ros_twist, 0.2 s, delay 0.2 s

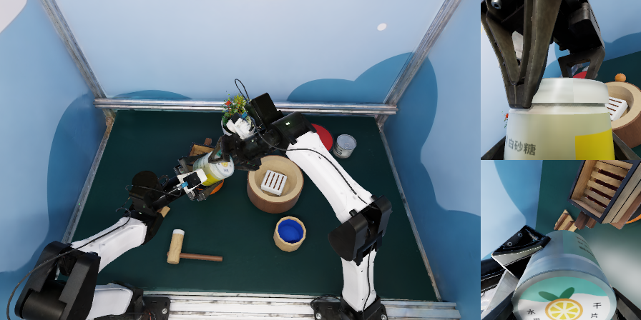R 338 60 271, -2 74 -67, 23 -65 -73, 82. L 336 96 239, 57 -82 1, -69 -49 -54, 82. Camera -80 7 901, 56 1 -83, 3 -100 1

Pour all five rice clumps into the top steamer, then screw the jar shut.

right_twist: {linear: {x: 0.002, y: -0.004, z: 0.000}, angular: {x: 0.03, y: -1.06, z: 0.94}}
right_gripper: {position: 0.041}
left_twist: {linear: {x: 0.000, y: 0.000, z: 0.000}, angular: {x: 0.00, y: 0.00, z: 0.00}}
left_gripper: {position: 0.041}
